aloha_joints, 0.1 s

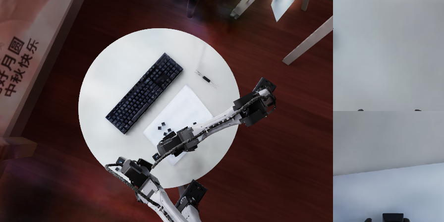R joints 62 128 97 -38 -3 -8, 227 146 19, 11 33 -94, 95 -32 0, 27. L joints -4 81 44 -33 -3 -9, 295 297 55, 35 3 -94, 9 -100 0, 43. Camera 272 103 1031, 6 -9 -99, -81 -58 0
[-0.076, 1.406, 0.773, -0.580, -0.056, -0.150, 0.46, 1.085, 2.241, 1.687, -0.661, -0.058, -0.147, 0.29]

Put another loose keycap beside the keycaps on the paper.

[0.011, 1.452, 0.815, -0.574, -0.017, -0.050, 0.46, 1.085, 2.222, 1.731, -0.723, -0.056, -0.146, 0.29]
